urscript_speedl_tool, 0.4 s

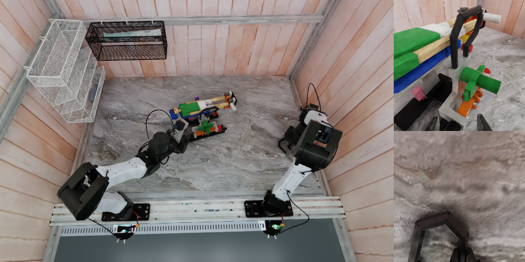R 453 951 456, -1 100 -3, 79 -1 -61, 8. L -44 806 449, 64 27 72, 75 0 -67, 35. Camera 966, -1 87 49, 100 1 0

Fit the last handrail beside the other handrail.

speedl(in_tool([-0.004, -0.016, -0.105, 0.04, 0.05, -0.01]), a=5) # right
rq_move(255) # right
speedl(in_tool([0.097, 0.000, 0.009, -0.14, 0.03, 0.02]), a=5) # left
rq_move(161) # left
